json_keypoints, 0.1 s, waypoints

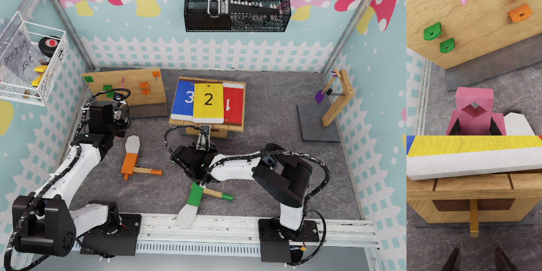R 295 -10 84, 86 -8 -51, -9 -100 0, 36. L 344 318 163, 76 16 -63, -8 -94 -33, 22. Camera -139 -19 922, 48 2 -87, 4 -100 0
{"right": {"points": [191.8, -0.2, 144.5, 297.5, 17.8, 83.9, 292.4, -37.5, 83.9]}, "left": {"points": [252.5, 298.5, 238.0, 342.5, 298.0, 155.9, 345.6, 337.6, 169.9]}}

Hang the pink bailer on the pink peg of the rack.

{"right": {"points": [191.2, -0.6, 143.6, 297.2, 17.7, 83.8, 292.4, -37.1, 83.7]}, "left": {"points": [269.0, 291.4, 231.6, 377.3, 298.3, 179.2, 375.8, 318.8, 183.0]}}
